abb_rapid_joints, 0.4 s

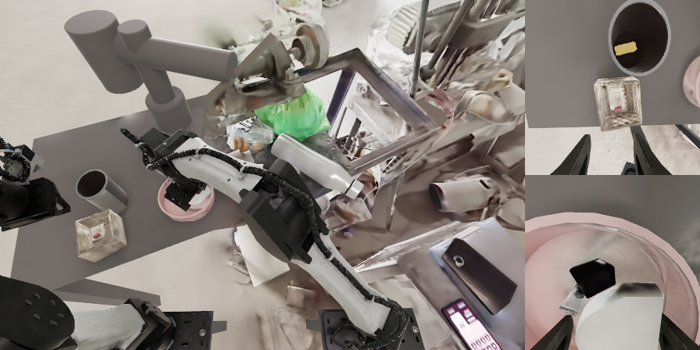R joints 52 145 129 -62 1 -6, 331 200 32, 14 15 -98, 85 -53 5, 76. L joints 47 85 77 -69 7 28, 217 433 179, 23 8 -97, 32 -95 0, 39. Camera 22 1 623, 53 0 -85, -1 -100 -1
T_ROB_R: MoveAbsJ [52.3,145.1,129.0,-62.1,1.3,-6.1], vmax, fine, tool0;
T_ROB_R: g_MoveTo 75.9;
T_ROB_L: MoveAbsJ [47.4,85.0,76.8,-69.4,6.9,28.0], vmax, fine, tool0;
T_ROB_L: g_MoveTo 39.0;

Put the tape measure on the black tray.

T_ROB_R: MoveAbsJ [52.3,144.4,128.8,-62.2,0.7,-5.9], vmax, fine, tool0;
T_ROB_R: g_MoveTo 76.8;
T_ROB_L: g_MoveTo 39.7;
